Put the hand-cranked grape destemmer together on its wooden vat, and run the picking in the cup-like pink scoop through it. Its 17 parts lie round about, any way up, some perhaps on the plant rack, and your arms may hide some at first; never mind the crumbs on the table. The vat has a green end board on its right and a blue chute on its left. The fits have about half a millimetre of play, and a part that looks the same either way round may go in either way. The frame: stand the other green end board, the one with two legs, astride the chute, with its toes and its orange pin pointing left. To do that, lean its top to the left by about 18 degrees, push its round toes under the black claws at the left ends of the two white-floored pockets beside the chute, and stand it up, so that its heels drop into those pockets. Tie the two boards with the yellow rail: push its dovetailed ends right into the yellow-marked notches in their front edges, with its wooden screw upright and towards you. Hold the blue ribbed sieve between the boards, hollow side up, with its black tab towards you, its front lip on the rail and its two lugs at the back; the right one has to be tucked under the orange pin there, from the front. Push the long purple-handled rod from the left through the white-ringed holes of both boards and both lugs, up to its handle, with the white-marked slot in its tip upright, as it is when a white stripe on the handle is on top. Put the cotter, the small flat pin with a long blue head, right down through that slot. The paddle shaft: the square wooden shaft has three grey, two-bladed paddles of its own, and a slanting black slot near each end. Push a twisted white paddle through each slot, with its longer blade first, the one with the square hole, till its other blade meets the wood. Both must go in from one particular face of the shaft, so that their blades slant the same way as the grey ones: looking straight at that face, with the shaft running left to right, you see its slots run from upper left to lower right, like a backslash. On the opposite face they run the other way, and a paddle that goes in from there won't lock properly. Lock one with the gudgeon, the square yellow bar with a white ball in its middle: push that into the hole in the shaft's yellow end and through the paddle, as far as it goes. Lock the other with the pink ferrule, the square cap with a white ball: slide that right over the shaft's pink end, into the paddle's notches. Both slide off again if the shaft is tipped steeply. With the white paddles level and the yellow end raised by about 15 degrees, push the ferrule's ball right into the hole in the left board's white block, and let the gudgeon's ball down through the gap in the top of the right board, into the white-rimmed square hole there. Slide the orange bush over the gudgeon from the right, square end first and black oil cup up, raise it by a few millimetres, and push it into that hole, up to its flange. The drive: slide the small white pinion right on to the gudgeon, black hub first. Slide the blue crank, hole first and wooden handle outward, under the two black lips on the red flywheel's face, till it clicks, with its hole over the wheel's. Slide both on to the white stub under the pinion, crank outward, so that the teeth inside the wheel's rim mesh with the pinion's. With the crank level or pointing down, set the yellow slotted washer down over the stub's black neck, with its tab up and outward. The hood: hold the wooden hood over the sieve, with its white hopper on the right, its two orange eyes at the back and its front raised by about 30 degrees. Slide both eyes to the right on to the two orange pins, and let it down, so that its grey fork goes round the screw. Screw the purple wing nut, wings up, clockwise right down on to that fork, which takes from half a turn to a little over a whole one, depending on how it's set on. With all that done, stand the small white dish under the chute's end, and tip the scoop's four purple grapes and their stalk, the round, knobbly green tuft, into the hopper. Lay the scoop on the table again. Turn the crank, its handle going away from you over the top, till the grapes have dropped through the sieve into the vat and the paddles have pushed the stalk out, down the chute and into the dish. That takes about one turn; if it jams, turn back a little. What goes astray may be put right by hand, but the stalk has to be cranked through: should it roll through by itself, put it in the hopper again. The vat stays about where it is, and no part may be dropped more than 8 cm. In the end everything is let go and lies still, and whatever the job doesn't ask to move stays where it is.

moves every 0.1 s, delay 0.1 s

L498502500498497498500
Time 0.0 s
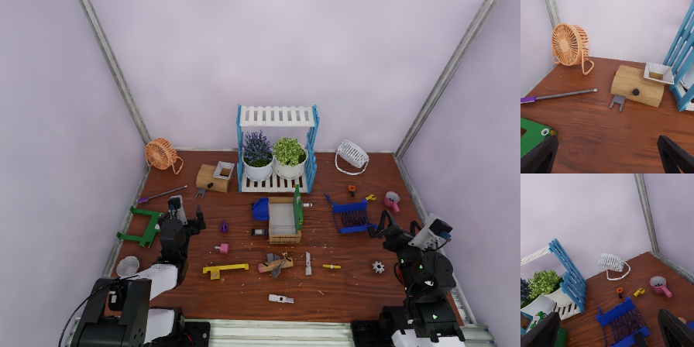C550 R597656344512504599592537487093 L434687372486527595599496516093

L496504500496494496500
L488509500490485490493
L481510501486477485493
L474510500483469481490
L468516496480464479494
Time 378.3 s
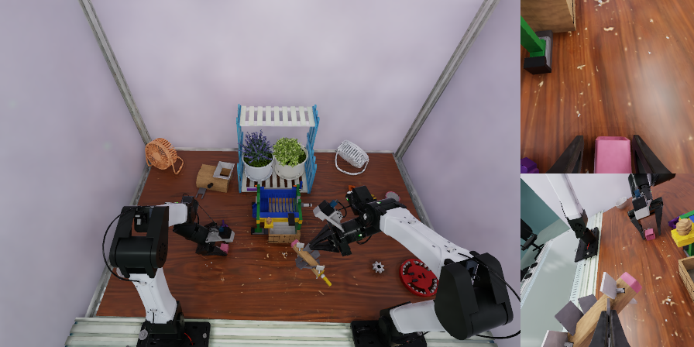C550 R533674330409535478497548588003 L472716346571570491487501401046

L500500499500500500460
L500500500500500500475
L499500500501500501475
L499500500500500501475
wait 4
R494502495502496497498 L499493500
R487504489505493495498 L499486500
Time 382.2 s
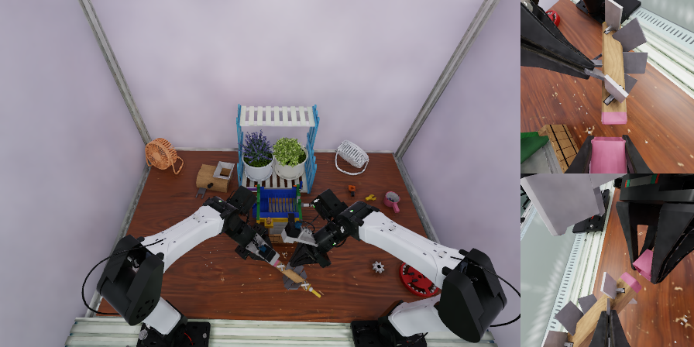C550 R519679319427558465481533593003 L510684324569566472442529424026

L500501498
L500501498
L501502498
L501502497500499499490
L501502496
L501503495
L501503493
L501503493499499499490
L501503494
L500502495
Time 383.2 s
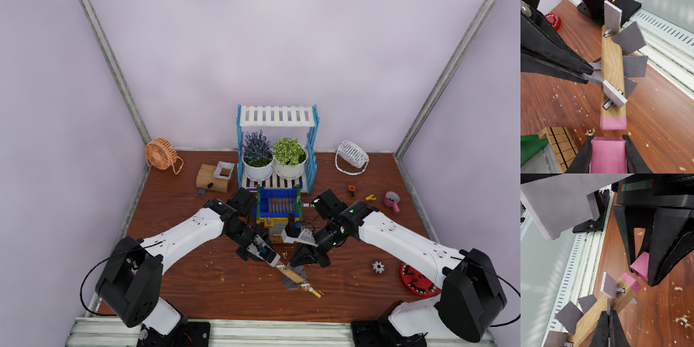C550 R519679319427558465481533593003 L510685323570566472442530424026

L500502496
L500502496
L499502496
L499503496
L499502497
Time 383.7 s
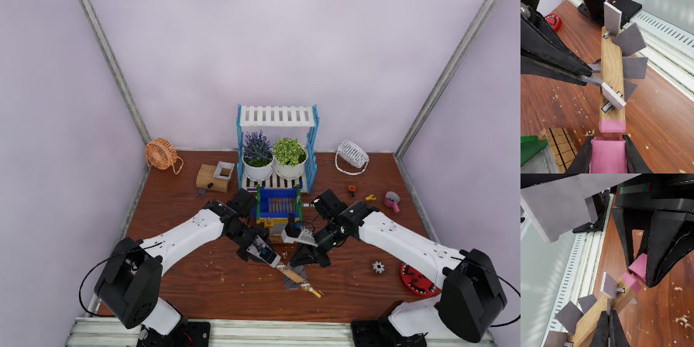C550 R519679319427558465481533593003 L511685322571565473443530424026

hold
hold
hold
hold
hold
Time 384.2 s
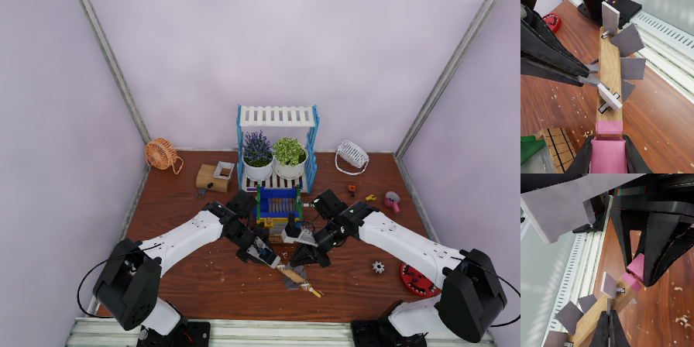C550 R519679319427558465481533593003 L511685322571565473443530423026

hold
L501500499500500499490
L501500498
L502500498
L503499498
L504499499
L504499498
L504500499
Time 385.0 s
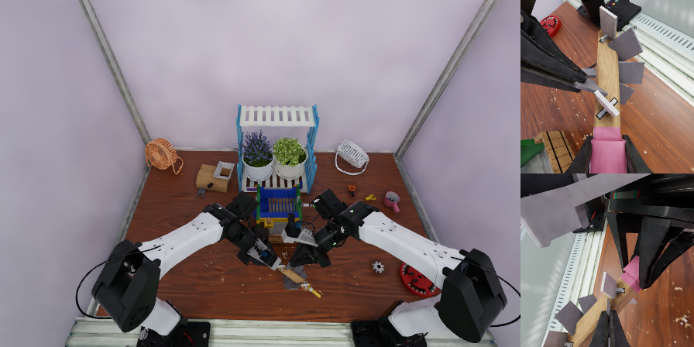C550 R519679319427558465481533593003 L511685321571565473443530424026

L503500498
L504500497
L504500497
L505500497
L505500497
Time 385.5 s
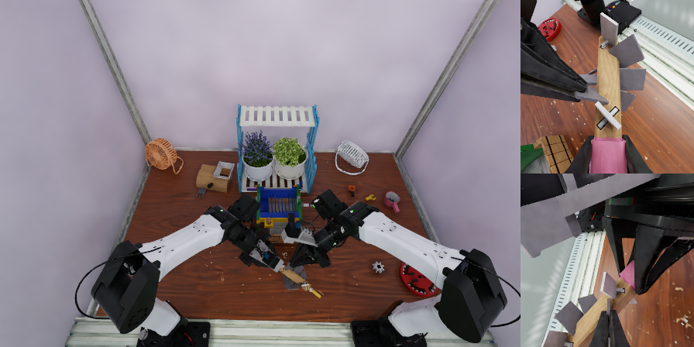C550 R519678319427558465481533593003 L513685320572564472443530424026

L505500497
L505500497
L506500497
L506500497
L505500498
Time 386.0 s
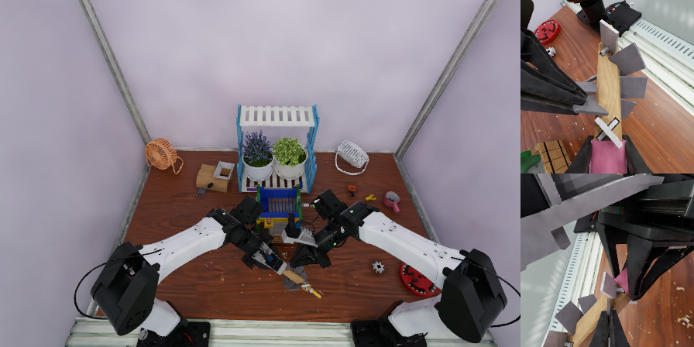C550 R519678318427558464481533592003 L515685318572564472443530423026

R500501502 L500500500500500500490
R499500502 L500500500
R499500502
R499500502
R499500502 L500500500500500500514
R499500502 L500500500500500500509
R499500502 L500500500500500500507
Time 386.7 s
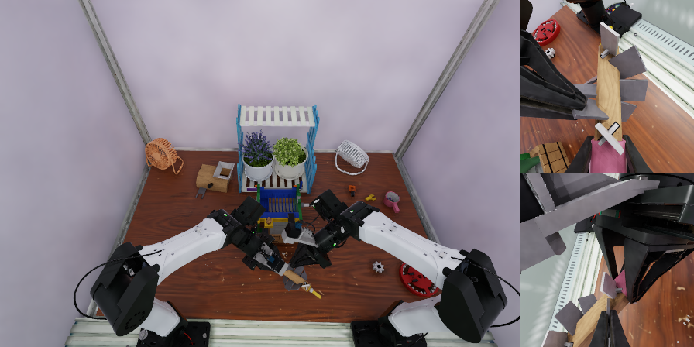C550 R519678319427558464481533593003 L516685317572564472443530423031

R501501499
R502502498
R502502497
R502502497
R502502497
R502501498
R502501498
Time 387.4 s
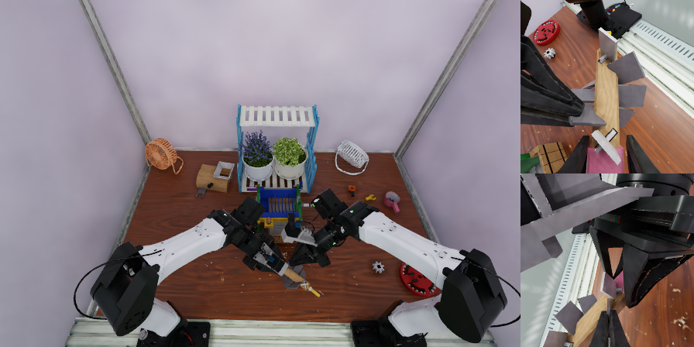C550 R519678319426558465481532593003 L516685317572564472443530423035

hold
hold
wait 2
L495497503
L491493505
L480483509
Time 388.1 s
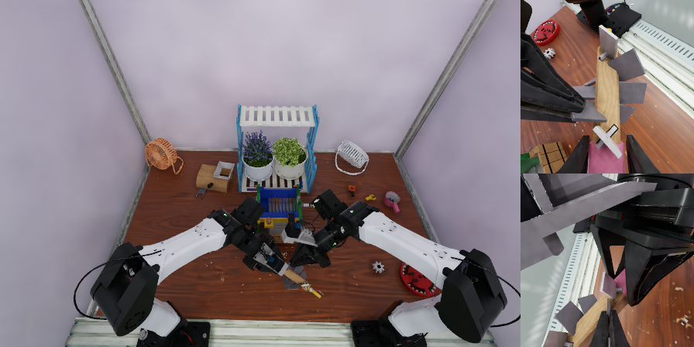C550 R519678319427558465481533593003 L515685317572564472443529423035

L471472514
L462465521496492503500
L458464522491486506500
L454468521483478509500
L452471519478473511500
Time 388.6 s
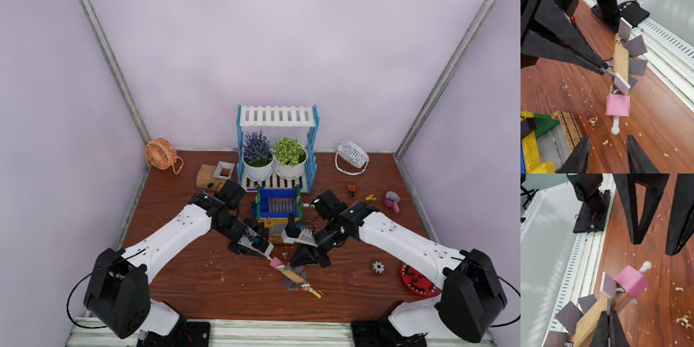C550 R519678319427558465481533593003 L503675327573565479453526416035

L451473515474469512500
L451474512472467512500
R498495507504499500498 L456483515473467512500
R496490513508498499498 L462492520475468513500
R491475529518494496498 L473509533479469514500
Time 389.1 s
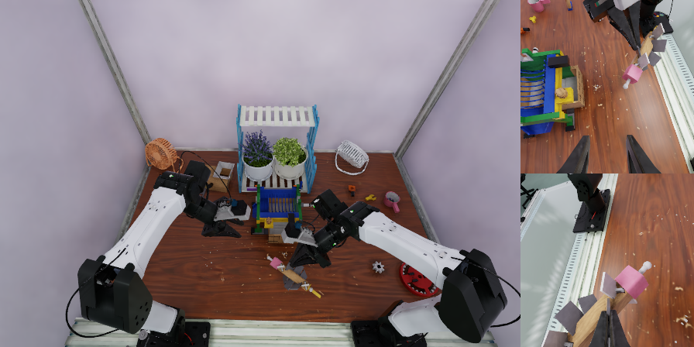C550 R519679319427558465481533593003 L488664337573567491486502401035

R486463543526491494498 L481522547482470514500
R488457551533488491498 L490535560486470514500
R494459547534487488498 L495539571492469514500
R502468541534485484498 L498538576497469512500
R507476539534484481498 L498534578500469510500
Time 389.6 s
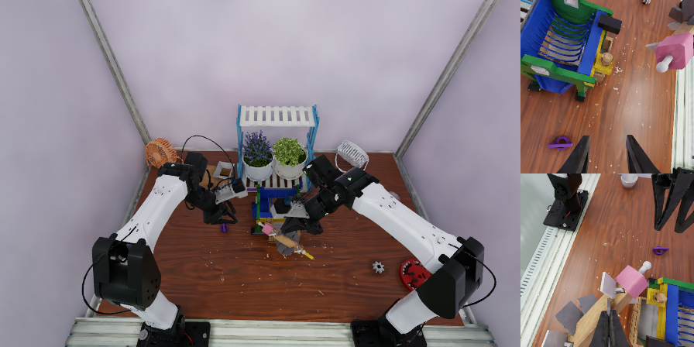C550 R513659338432572483472497596003 L482673355564577501526480405034

R510494540534483478498 L499525565502474508500
R511508543535482476498 L498517553503479506500
R511526548535481474498 L497509536503486505500
R509535555537481473498 L497504525503491504500
R506535558537481474498 L496503518502495503500
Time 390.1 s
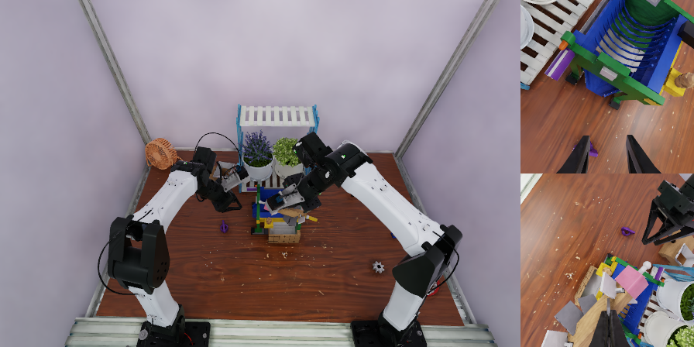C550 R514657353452588505449468580003 L482681371557581515549481415034

R503532561537481475498 L497503514502497503500
R502524552530484479498 L497503513502498503500
R501518542524488483498 L497504513502498503500
R500509529516492489498 L497504510502498503500
R498505518511496493498 L497503506
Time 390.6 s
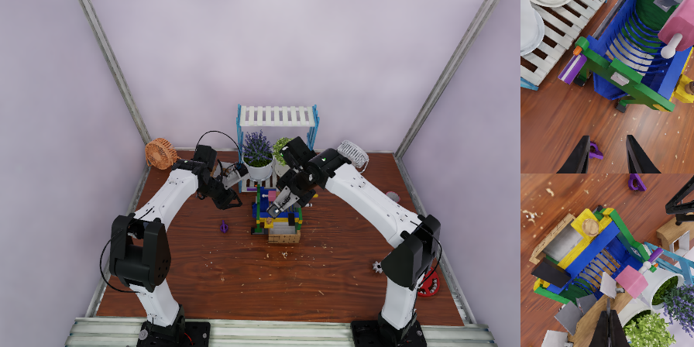C550 R516667367471592526427461556003 L482681374556581517551482416034

R497503512507498496498 L498501503
R496504509505499497498
R497505508504499498498
R497505507503499498498
R497505506
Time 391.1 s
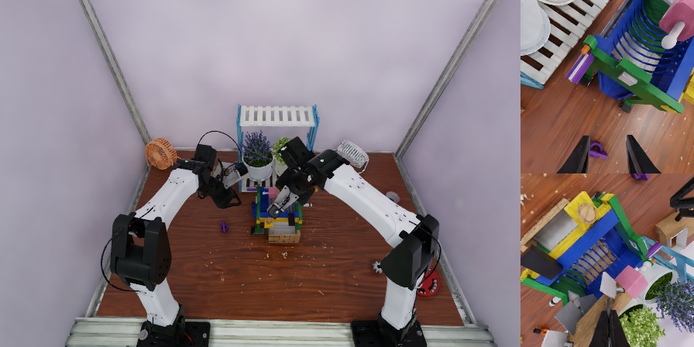C550 R516667370474591533423460550003 L481682375554582519553485417034

R498503504
R499500502
R499498501
R500498500
R500498500
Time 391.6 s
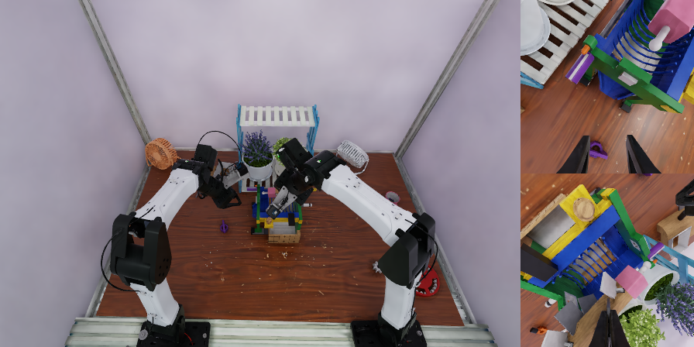C550 R515668372475591534422460549003 L481682375554582519553485417034

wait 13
R499500499500500499498
R499501499
R499506499500500496498
R499512498499499494498
R498516498499499491498
R499518499499500490498
R501517500499500491498
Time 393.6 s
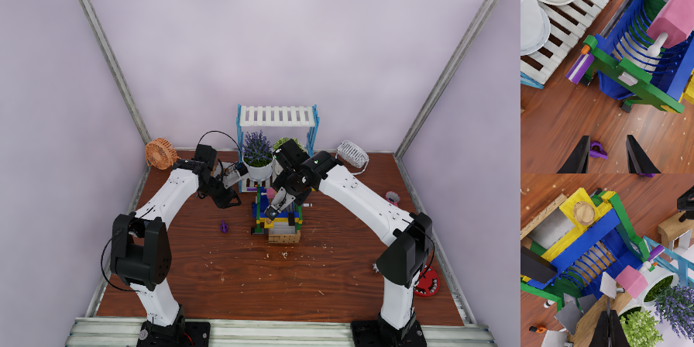C550 R514670371477591534421463548003 L481682375554582519553485417034

R502515500500500493498
R502513501500501494498
R501514500500500494498
R499515500499500494498
R499516500499500494498
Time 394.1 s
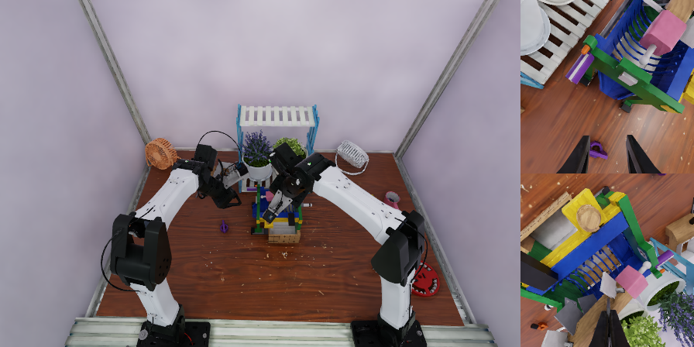C550 R514672371482592534419466548003 L481682375554582519553485417034

R500513501499501495498
R502509500500501496498
R502506500500501497498
R502505500
R502505500
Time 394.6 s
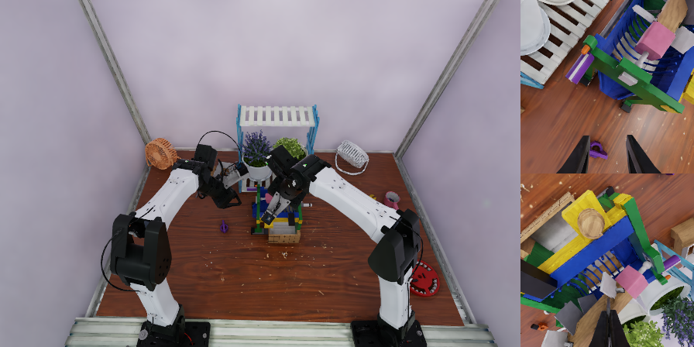C550 R513675371484593533418469548003 L481682375554582519553485417034

R502505500
R501506500
R501505499
R501505499
R501503499
R501502499
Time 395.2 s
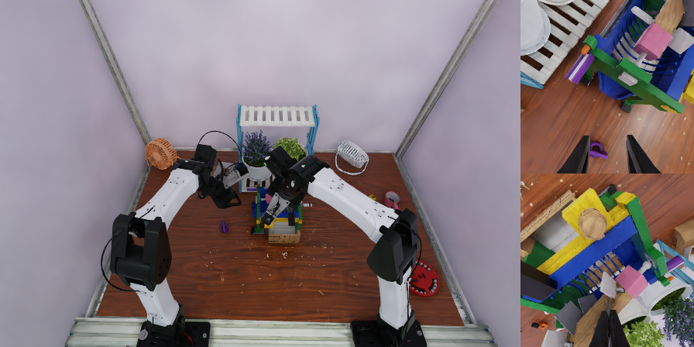C550 R513676371486593534417470548003 L481682375554582519553485417034

R501502499
R501502499
R501502499
hold
hold
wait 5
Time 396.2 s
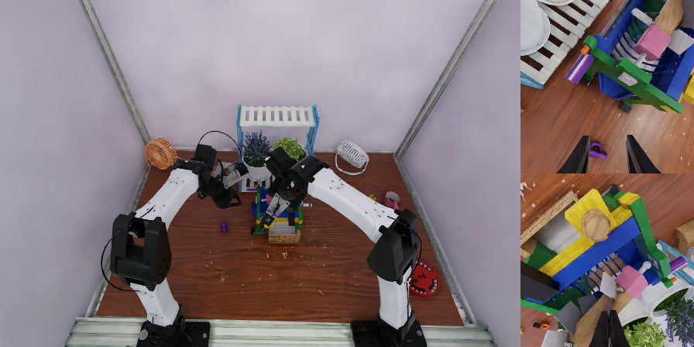C550 R513676371487593533417471548003 L481682375554582519553484417034

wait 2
R499499501
hold
R498499501
R497499501
R497499502
R496497502
R496496502
R494494502
R493493502
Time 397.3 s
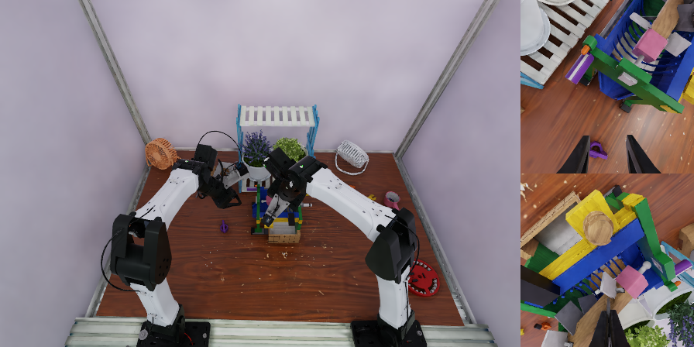C550 R513678371488594532417473549003 L481682375554582519553484417034

R492493502
R493494501
R494495501
R493495501
R492494502
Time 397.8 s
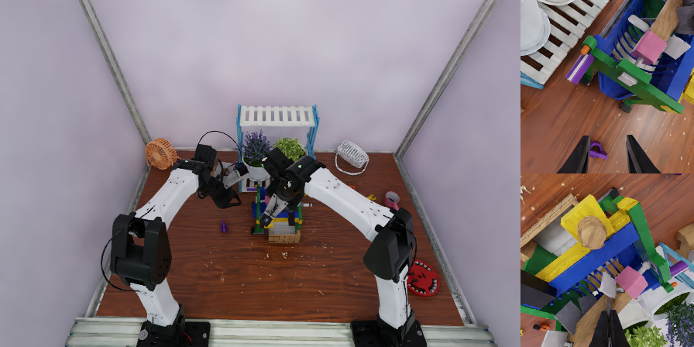C550 R512677371488594532417473549003 L481682375554582519553484417034

R492494502
R491494502
R491494502
R490494502
R490493502
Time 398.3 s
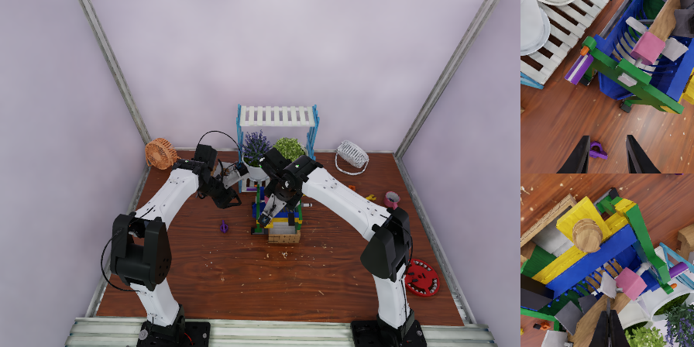C550 R511678371489594532417474549003 L481682375554582519553484417034

R490493502502499502498
R489493502502499502498
R489493502502499503498
R489493502502499503498
R489493502502499504498
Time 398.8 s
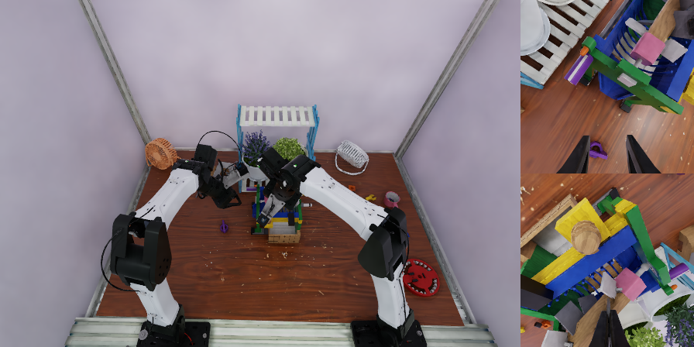C550 R511678371490594532417475549003 L481682375554582519553484417034

R489493502502499504498
R489493502502499504498
R489493502502498504498
R489494502502498504498
R490494502502498504498
R500500500500500500498
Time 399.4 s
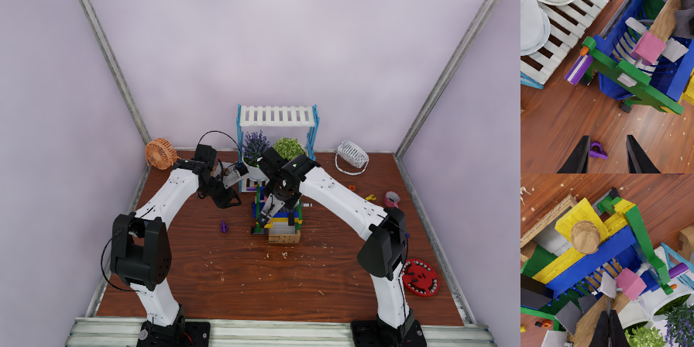C550 R511677371491594532417475550003 L481682375554582519553484417034

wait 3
R501500501
R503500502
R504499502
R505499502
R505498502500501501498
R506497503
R506497503
R506496503500501502498
R506496503
R506496503
R505496503
R506496503
R504496502
R504497501
R503497499
R503497498
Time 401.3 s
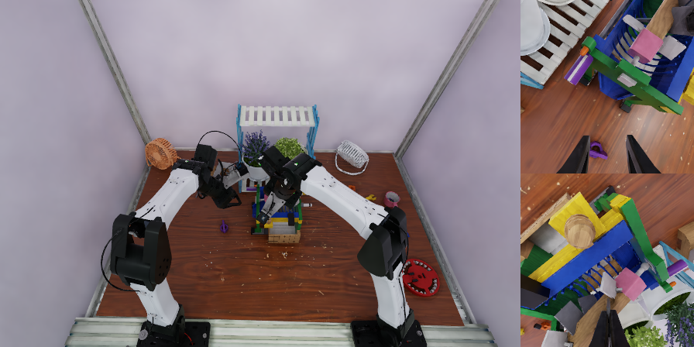C550 R511677372489594532418474550003 L481682375554582519553484417034

R503497498
R503498498
R504500498
R505502498
R505502498
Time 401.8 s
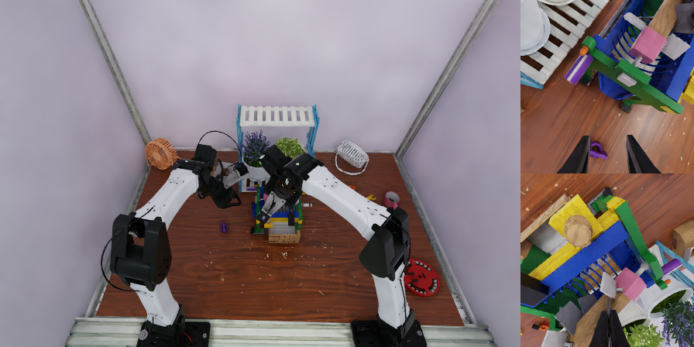C550 R511676372487594532418472550003 L481682375554582519553484417034

R504502499
R504502499
R504502499
R504502499
R503501499
R503501499
R502500500
hold
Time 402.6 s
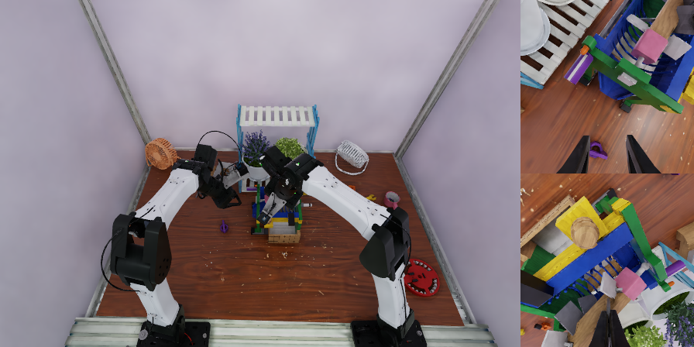C550 R511677371488594531418473550003 L481682375554582519553484417034

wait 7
R499499501
R499499501
R499498501
R498498502
R498498502
R499499502
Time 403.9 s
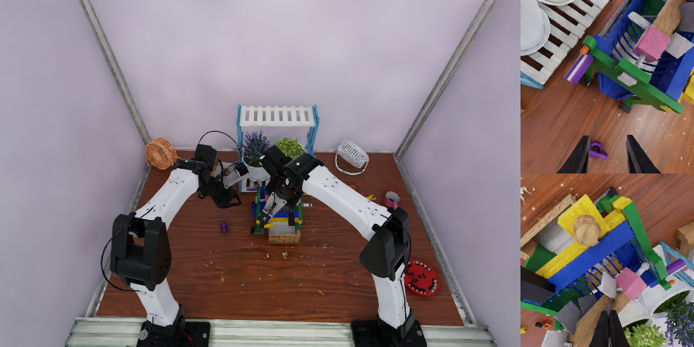C550 R512676371489594532418473550003 L481682375554582519553484417034

R499502501
R499503501
R499503501
R497504500
R495504499499499499498
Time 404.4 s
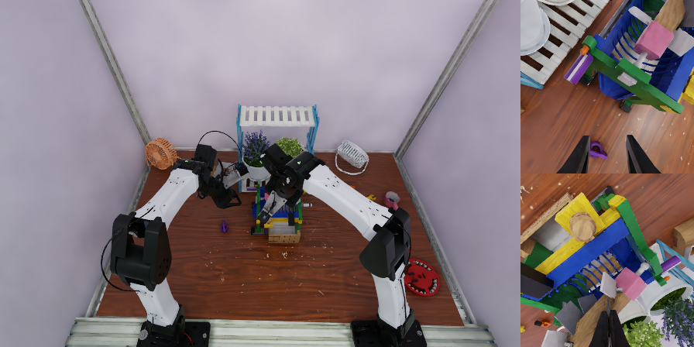C550 R511674371488594532418473550003 L481682375554582519553484417034

R495505499
R495506499
R495507499
R495507499
R495507499
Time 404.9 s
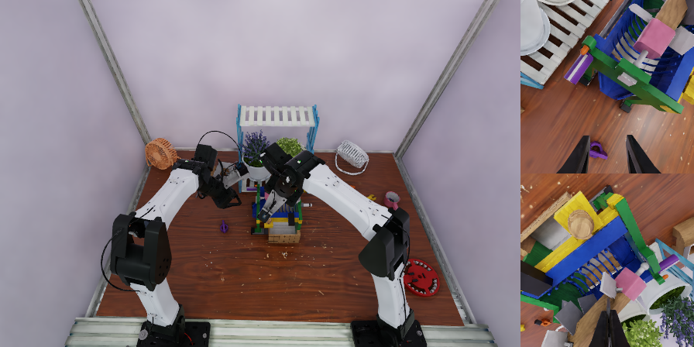C550 R511674372488594532418473550003 L481682375554582519553484417034

R494507499
R494506499
R494504499
R494503498
R493503498
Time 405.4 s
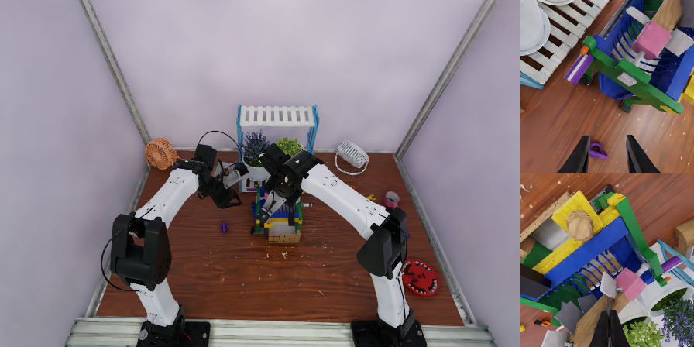C550 R511675372489594532418474550003 L481682375554582519553484417034

R493503498
R493503498
R494503498
R495502499
R497500500
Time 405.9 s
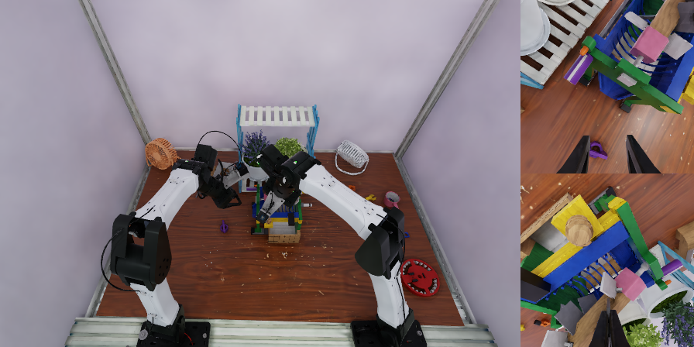C550 R510676372490594532417475550003 L481682375554582519553484417034

R498499501
R499499501
R499499501
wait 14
R499499500
R498499500
R497499500
R497500501
R497500500
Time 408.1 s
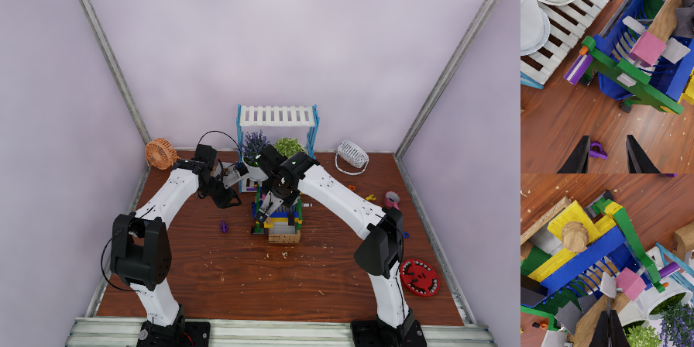C550 R509676372489594531417474550003 L481682375554582519553484417034

R500500501
R502500502501501500498
R502500502
R502500502501501501498
R502501501
R502501501
R502500500501501502498
